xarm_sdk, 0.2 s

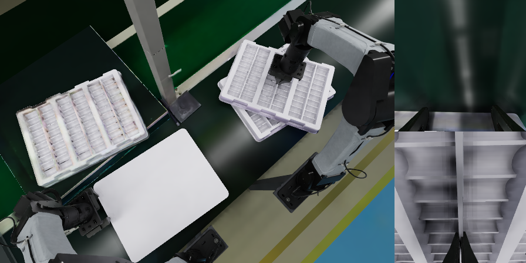R 323 -345 57, -7 3 -100, -82 -57 4, 4. L 283 384 15, -3 -16 -99, 100 3 -4, 77. Camera 169 97 733, 22 -14 -96, -54 -84 0
right.set_servo_cartesian([323.5, -344.7, 56.8, 177.5, 3.5, -55.0])
right.set_gripper_position(37)
left.set_servo_cartesian([282.8, 383.9, 15.5, -178.0, 8.9, 91.8])
left.set_gripper_position(706)

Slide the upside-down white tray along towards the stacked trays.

right.set_servo_cartesian([327.1, -347.4, 79.8, 179.7, 0.6, -41.0])
right.set_gripper_position(0)
left.set_servo_cartesian([289.5, 350.2, 20.5, -178.9, 8.7, 89.7])
left.set_gripper_position(698)
